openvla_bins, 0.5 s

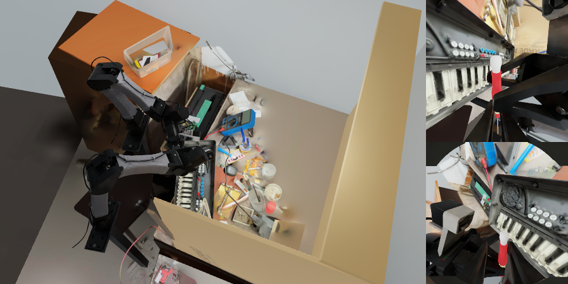R -104 54 1320, 6 -24 97, 23 95 22, 37. L -145 63 1327, 25 97 -4, -6 -2 -100, 11. Camera 1355, 0 -52 -86

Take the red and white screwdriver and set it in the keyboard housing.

128 128 128 128 127 128 68 128 128 128 128 128 128 16
